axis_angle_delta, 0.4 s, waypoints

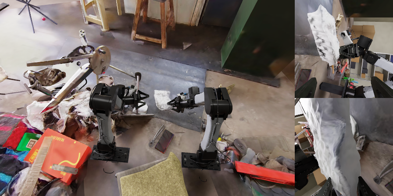R 352 -82 184, 9 85 -52, -34 -47 -82, 40. L 344 83 251, 26 -93 -24, 9 -22 97, 88. Camera -165 49 1137, 51 2 -86, 8 -100 2

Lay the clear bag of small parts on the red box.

right position: 0.4 0.9 4.2; rotation: 0.43 -0.68 0.59 13.1; gripper: 0.0
left position: 0.0 0.0 0.0; rotation: -0.54 0.18 -0.82 0.1; gripper: 8.9
